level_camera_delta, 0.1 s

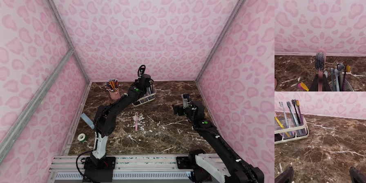R 293 685 440, -18 48 86, 98 0 20, 92. L 33 624 638, 3 35 94, 100 -4 -2, 7. Camera 889, -1 77 63, 100 1 0

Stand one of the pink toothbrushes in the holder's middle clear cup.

R500500500500500500501 L512550499503504498493
